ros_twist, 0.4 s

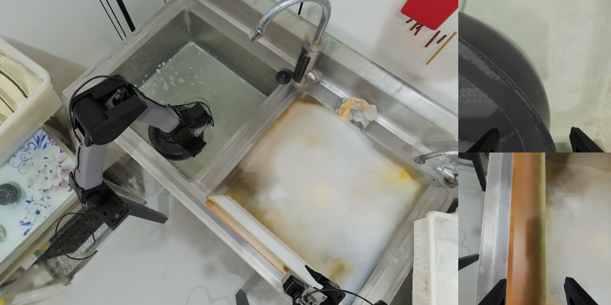R 219 -270 173, 23 59 -77, 95 2 30, 54. L 332 253 -41, 11 -4 -99, 1 -100 4, 67. Camera 165 -77 901, 24 21 -95, 66 -75 0

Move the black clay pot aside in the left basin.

right_twist: {linear: {x: 0.000, y: 0.000, z: -0.001}, angular: {x: 0.00, y: 0.01, z: 0.00}}
right_gripper: {position: 0.040}
left_twist: {linear: {x: 0.001, y: 0.000, z: -0.012}, angular: {x: 0.01, y: 0.00, z: 0.00}}
left_gripper: {position: 0.048}
